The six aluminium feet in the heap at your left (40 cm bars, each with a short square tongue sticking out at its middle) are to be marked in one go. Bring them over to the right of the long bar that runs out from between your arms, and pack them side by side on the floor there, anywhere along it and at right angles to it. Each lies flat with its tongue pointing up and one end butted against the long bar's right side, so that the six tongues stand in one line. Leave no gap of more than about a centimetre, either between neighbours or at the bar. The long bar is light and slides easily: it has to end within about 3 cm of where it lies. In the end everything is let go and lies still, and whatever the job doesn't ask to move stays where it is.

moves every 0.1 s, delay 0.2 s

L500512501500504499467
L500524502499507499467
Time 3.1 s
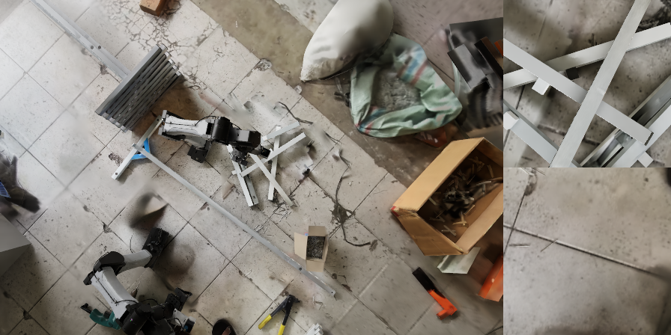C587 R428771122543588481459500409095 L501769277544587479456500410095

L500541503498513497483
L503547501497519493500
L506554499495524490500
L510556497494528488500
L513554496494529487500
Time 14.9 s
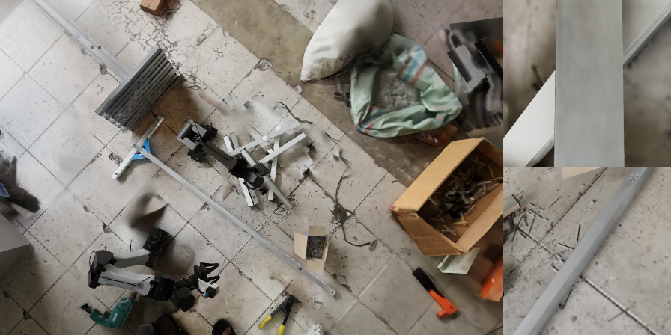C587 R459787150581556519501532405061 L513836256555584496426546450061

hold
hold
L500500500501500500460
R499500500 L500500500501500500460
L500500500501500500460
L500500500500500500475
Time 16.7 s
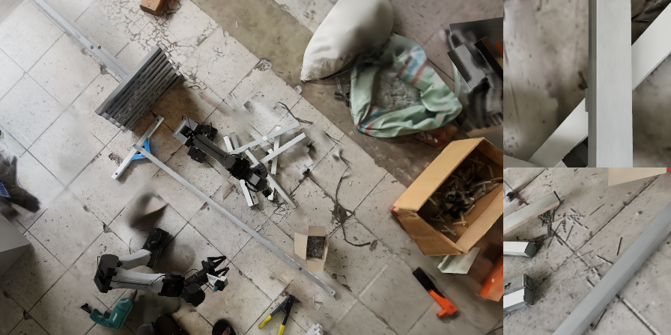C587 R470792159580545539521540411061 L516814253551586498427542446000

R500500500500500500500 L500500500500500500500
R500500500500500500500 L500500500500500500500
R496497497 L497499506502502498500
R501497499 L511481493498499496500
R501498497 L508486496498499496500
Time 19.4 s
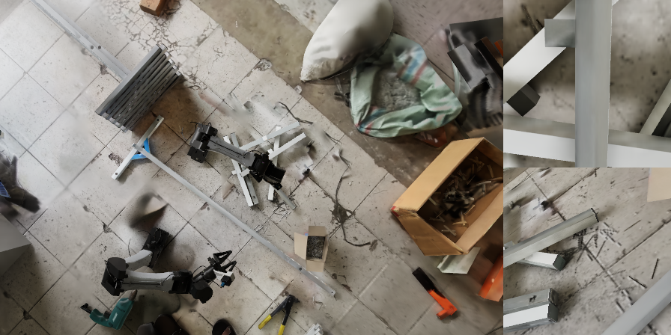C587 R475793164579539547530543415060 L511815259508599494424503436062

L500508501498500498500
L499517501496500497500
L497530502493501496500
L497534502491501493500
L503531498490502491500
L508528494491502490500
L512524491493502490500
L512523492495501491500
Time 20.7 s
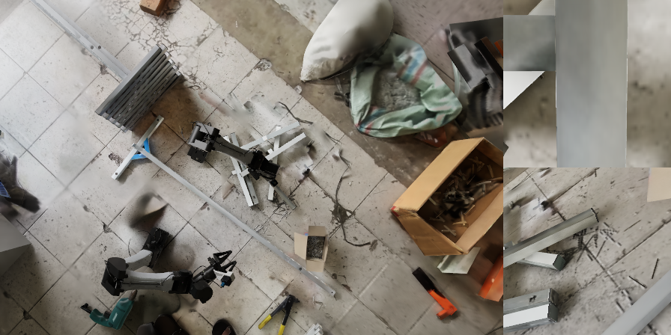C587 R475793164579539547530543415060 L510836260513598486423501436062

L499505499
L497505499
L497505499
L497504499
hold
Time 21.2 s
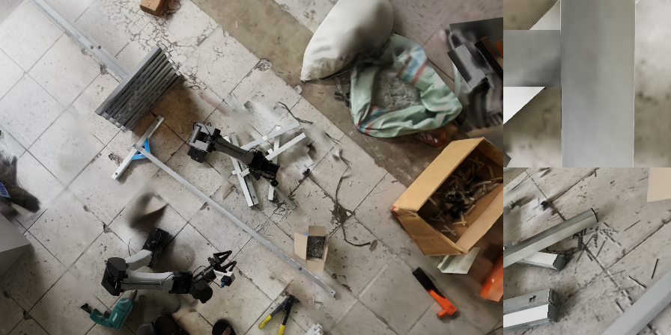C587 R475793164579539547530543415060 L510837260514598485423501436062

hold
hold
hold
hold
hold
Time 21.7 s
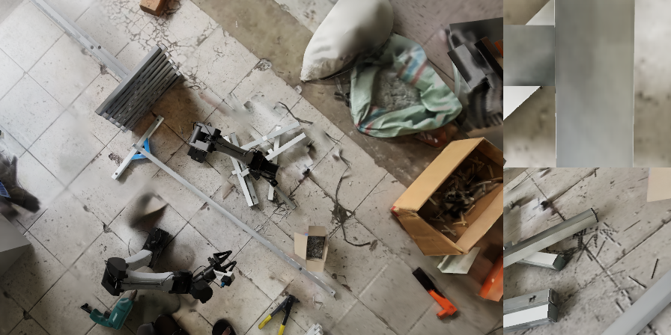C587 R475793164579539547530543415060 L511838260515598485423502436062

L500499501500500500460
L500499501500500500460
L500499500500500500460
L500499500500500500475
L500499500500500500476
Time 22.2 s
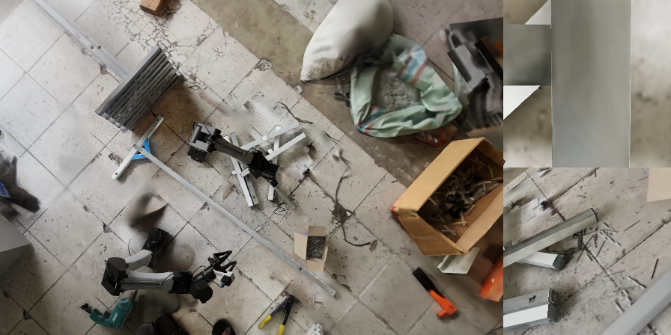C587 R475793164579539547530543415060 L510838260515598484423501436025

L500499501500500500476
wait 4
R500500501499501502500 L500489500
R499499501497502503500 L500478500
R498498502496503506500 L500464500
R498494503494503506500 L502451499
R498490506493503507500 L503450496500501497490
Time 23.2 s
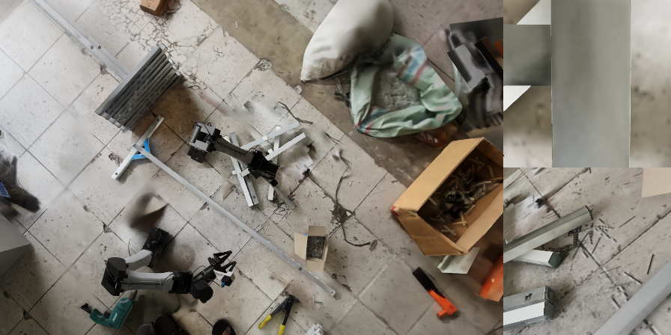C587 R474794163579544544525543413060 L509833260512598485423500436025

R497491506492504508500 L501455495501502496490
R495494506491505511500 L494467487505506492490
R494497505490506513500 L489476478510511488490
R493498505490506515500 L485480463514517478490
R492499504489507516500 L486481456516519471490
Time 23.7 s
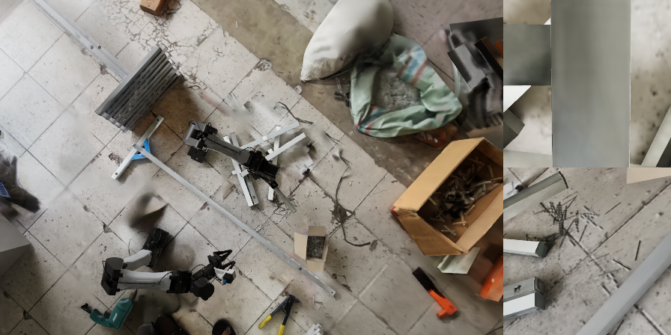C587 R474791165576554537517538409060 L508821256516598487419506442025

R492501503490508517500 L487483452516520464490
R492506503490508519500 L493483450515520460490
R492511502491509521500 L498481448511519455490
R491512502491509522500 L501477446507519453490
R489511502491510522500 L502474444503519452490
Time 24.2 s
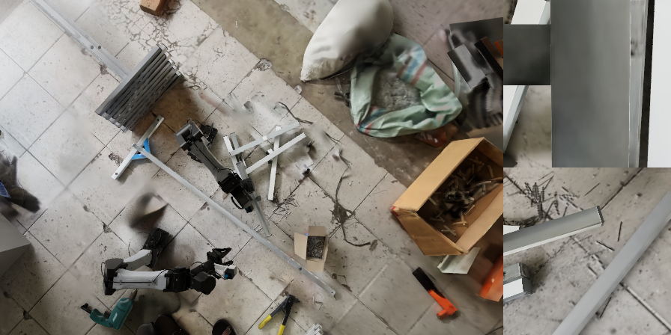C587 R473786168568570523505526404060 L492819232548587493413547485025

R489509502491510521500 L503470442500519452490
R488509502492510521500 L504469443496517454490
R488509501492509521500 L503471445494516457490
R487510501492509521500 L503471450492513461490
R487509501492509521500 L502469452490512464490
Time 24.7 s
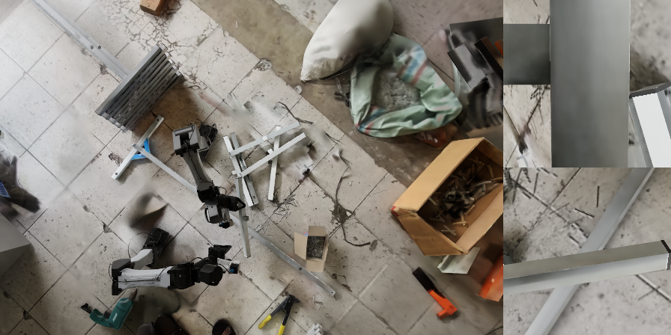C587 R472785170556582511493518402060 L486817214575561476440579512025

R486509502493508520500 L501467455487510468490
R486509502493508520500 L499466457485509470490
R485509501494508519500 L497465460484509472490
R486509501494507518500 L495465462483509474490
R486509500494506516500 L494464464482509476490
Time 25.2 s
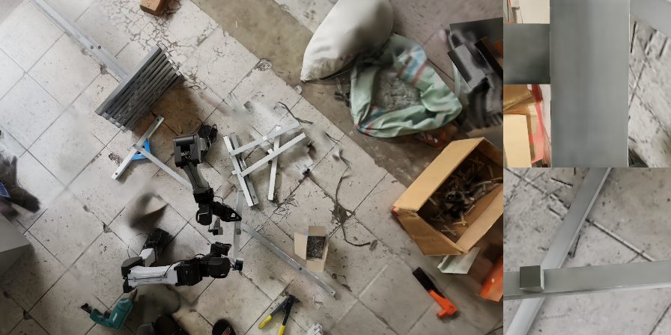C587 R471783172540592501481509402060 L481816197583532455475595520025

R487509500495505514500 L494463466481509478490
R488509501496504513500 L494464472481507481490
R489509501496503511500 L494466478482507485490
R492509501497502509500 L496469486484504489490
R492509500497502508500 L498472491485502493490
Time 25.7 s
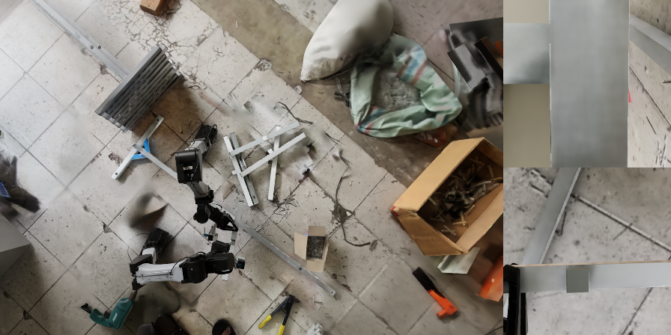C587 R469783172531595496477504403060 L479813187581512443496599516025

R495508500497501506500 L499476495487500496490
R496508501498501505500 L499481497489500498490
R497507501498501504500 L499484498490500499490
R498505501 L500485498490499499490
R500502500 L500486498491499499490
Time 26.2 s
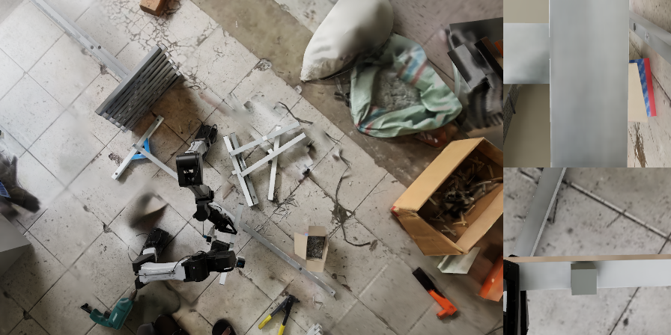C587 R467785172525597494475501403060 L478810186580505441501599511025

L500488498492499499490
L500490498494500499490
L501492499495499500490
L501494499
L501497499
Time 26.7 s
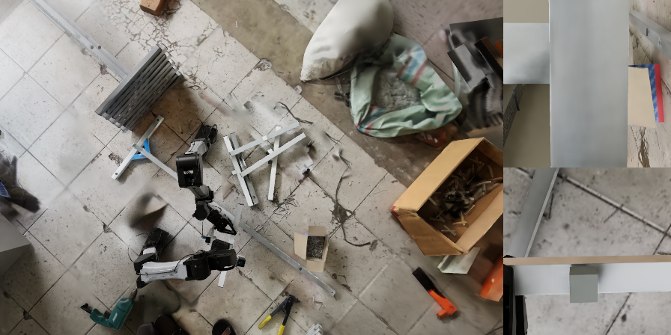C587 R467785172524597493475500403060 L478807185580501440502600504025

hold
hold
hold
hold
hold
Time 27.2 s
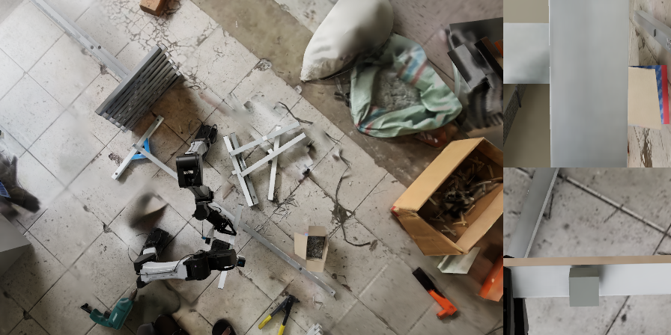C587 R467785172524597493475500403060 L478806185581500441502600502025

hold
R502508500500499499500
R504516500500499498500
R506527500
R508527500501499495500
R511520499501499492500
R513515499502499491500
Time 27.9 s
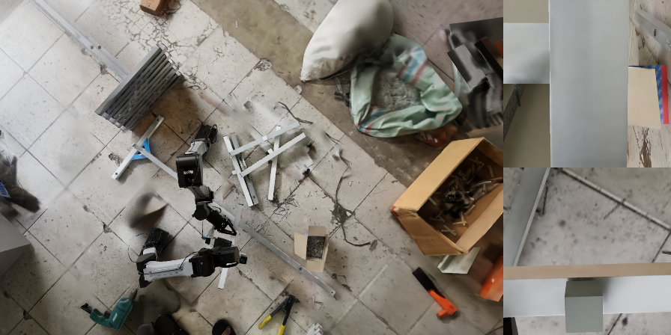C587 R468796173519598492475497403060 L478806185581500441502600502025

R513509498502499491500
R511506498501499492500
R507499499501499493500
R504495498501499494500 L500497500
R502493498501499495500 L500495500
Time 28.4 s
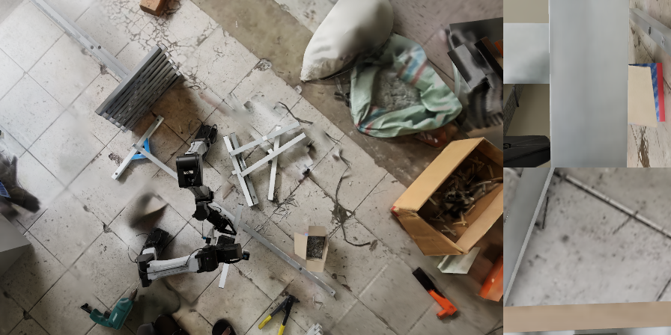C587 R471804173523597493475499403060 L478808185581502441502600505025

R500492497501499496500 L500495500
R498492497501499497500 L500495500
R498493497 L500495500
R498493498 L500496500
R498495499 L500497500
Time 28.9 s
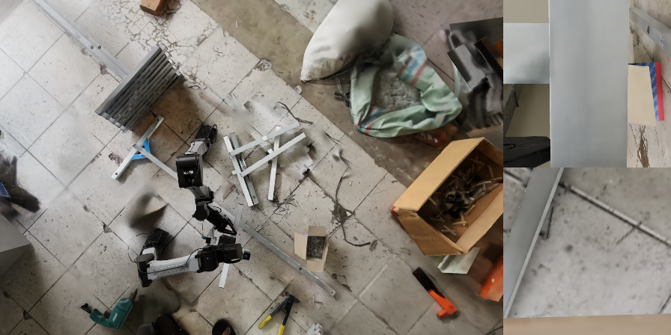C587 R472803173526596493476500403060 L478807185581501441502600503025

R499498501
hold
hold
hold
R500501500500500500460
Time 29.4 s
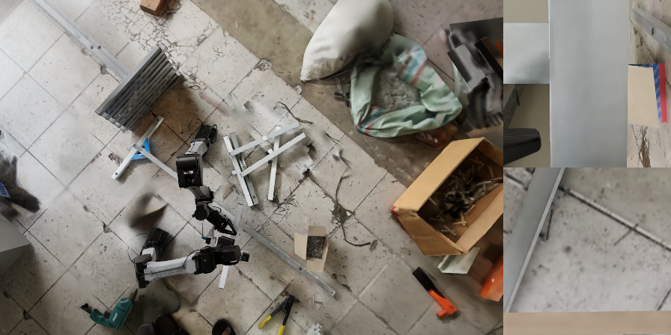C587 R471802172527596494477501403060 L478807185581500441502600502025

R500501500500500500460
R500501500500500500460
R500500500500500500478
R500500500500500500483
R500500500500500500483
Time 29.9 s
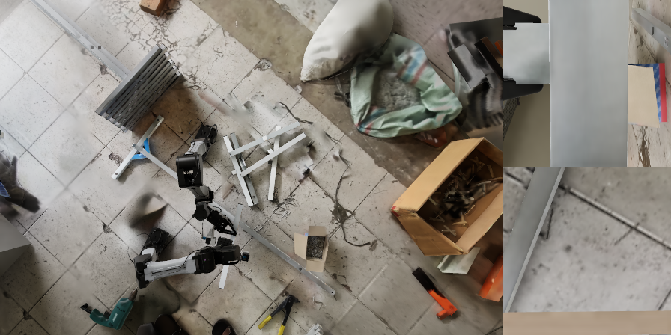C587 R471803172527596494477501403017 L478807185581500441502600502025

R500500500500500500483
hold
L500500501501500500528
L500500501501500500528
L500500501501500500524
L500504500
R502499498 L494508508503499501500
R503500497 L488508516504497502500
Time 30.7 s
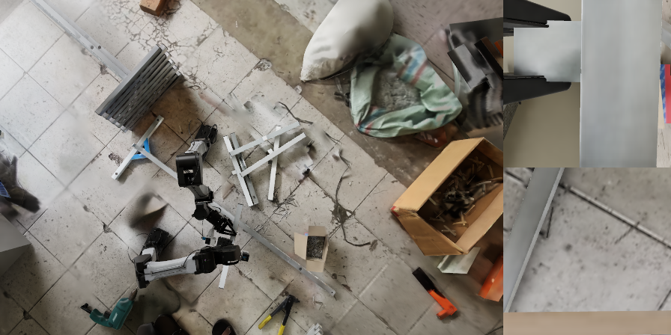C587 R471803172527596494477501403017 L478805185581499441502600501051

R503500495500502500490 L489509526506491505500
R504501493 L495511534508485507500
R504502491500503500490 L507515537509480509500
R504503486498504500490 L514517539510477511500
R503505480498505500490 L518518538510476511500
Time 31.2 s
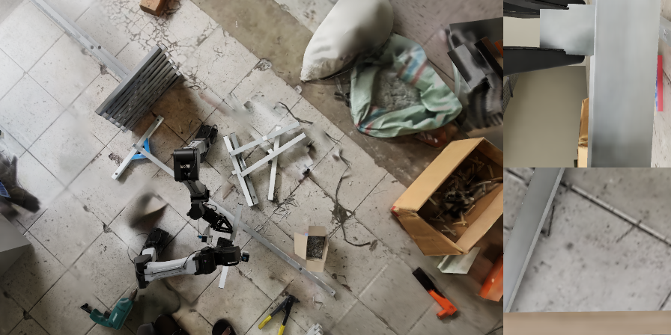C587 R471803171526596496476503403017 L475804192586506449494600502051

R501508480498505500490 L517518534510477511500
R498510479498506500490 L516520532511479510500
R497509478498507499490 L516522534511480510500
R496505477498508498490 L517521536511480510500
R495502476498509497490 L516518537511480510500
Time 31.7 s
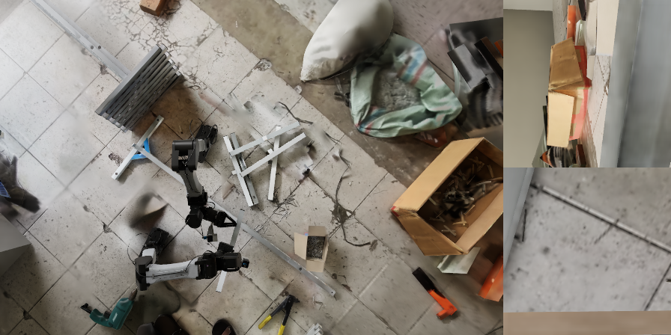C587 R470808165523597494469501405017 L479805198593519468481598502051

R494501474498509497490 L516515539510479510500
R493503473498510497490 L516516541510479510500
R493504473498510497490 L517520545511477511500
R493505473498511497490 L517525547512476513500
R493505473498510497490 L519527552511472517500
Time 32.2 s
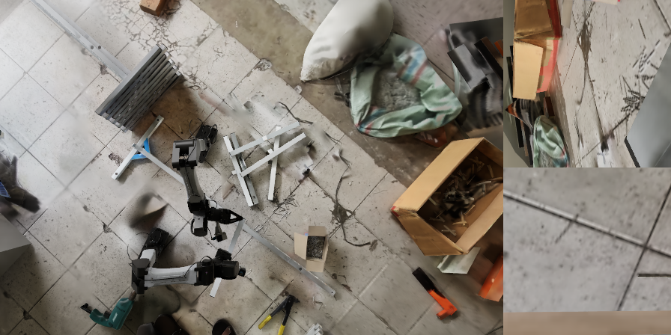C587 R466812155521597492460501408017 L486804206594532489467594495051

R494505473497510497490 L519526558510469520500
R494506474497510497490 L521525564507465523500
R495506474497510498490 L520524569505462526500
R497506476498509498490 L519524571502460527500
R498506476498509498490 L516523571500459528500
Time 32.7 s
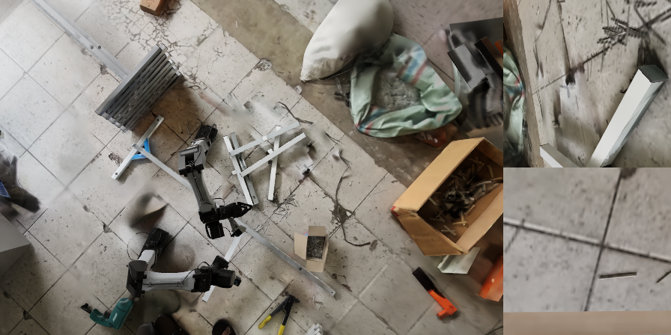C587 R461816146520597489450501414017 L497808220582553521452584474051

R500508479498508498490 L514523569497459528500
R501509481498507498490 L512523566494460528500
R503510483498505498490 L510522563491461526500
R506512484498504498490 L508522560488461525500
R507514486498503499490 L508521557485462523500
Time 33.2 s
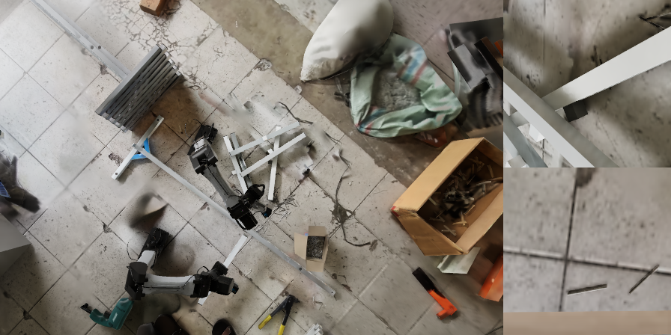C587 R460820139520597487443501418017 L511811243546578542457561434051

R509516488498503500490 L508521554483462521500
R509519490 L508521551481462518500
R509522490 L508521548480462516500
R508520491 L509521545479463513500
R508519491 L511521543477463510500
